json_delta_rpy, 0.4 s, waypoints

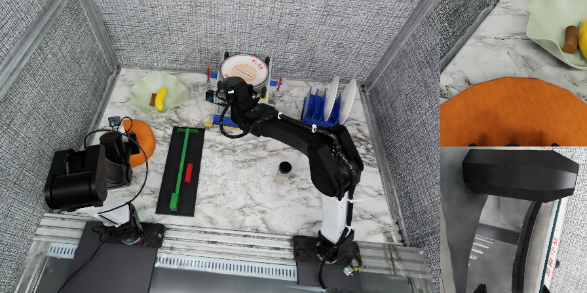R 478 -7 202, 92 -1 -40, 40 0 92, 37. L 332 404 74, 87 26 -42, 29 -96 0, 50. Camera -161 22 871, 51 3 -86, 9 -100 1

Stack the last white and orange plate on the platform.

{"right": {"position": {"x": -47.4, "y": -6.9, "z": 22.8}, "rotation": {"roll": 0.6, "pitch": -0.6, "yaw": -0.5}}, "left": {"rotation": {"roll": 0.1, "pitch": 0.1, "yaw": 0.0}}}
